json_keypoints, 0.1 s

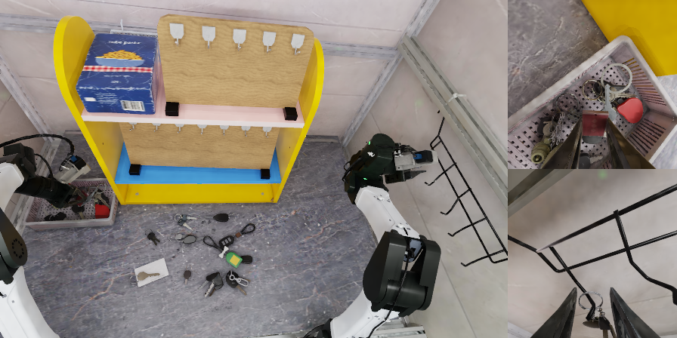R 400 -568 324, 4 -100 1, -90 -4 -43, 44. L 463 396 45, 25 -40 -88, -61 -77 18, 30. Camera 1 2 861, 57 -16 -81, -9 -99 14
{"right": {"points": [396.0, -448.5, 322.9, 429.4, -567.2, 337.8, 371.5, -569.6, 309.9]}, "left": {"points": [433.3, 444.7, 150.6, 448.0, 377.1, 49.5, 478.3, 415.4, 40.4]}}

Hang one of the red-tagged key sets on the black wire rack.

{"right": {"points": [390.6, -409.1, 324.2, 430.5, -526.0, 339.2, 371.7, -531.4, 311.3]}, "left": {"points": [426.7, 443.6, 203.4, 456.0, 384.2, 101.4, 480.7, 415.0, 98.2]}}
